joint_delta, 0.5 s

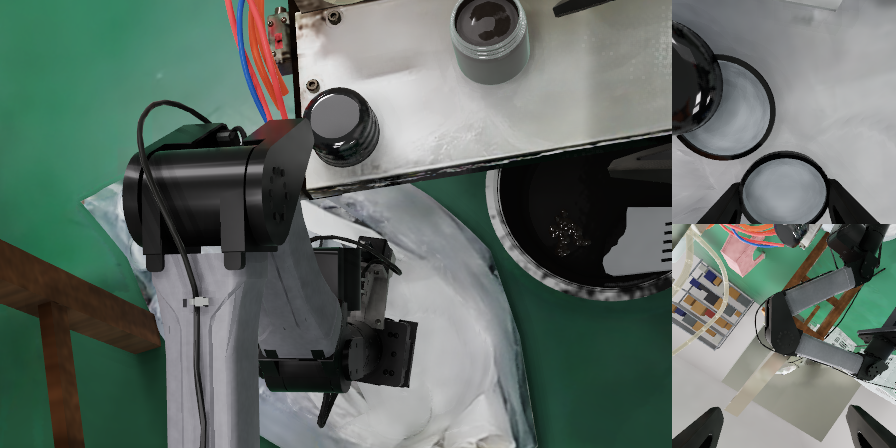R joints -4 63 55 -58 -64 75, 224 -91 554, 24 89 -39, -80 -5 -60, 89. L joints -17 164 46 41 4 8, 253 144 23, 20 -13 -97, -44 -90 3, 59. Camera 18 -5 1013, 36 15 -92, -24 -94 -25

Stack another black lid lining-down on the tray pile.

R500500500500501500501 L520399411510536521493
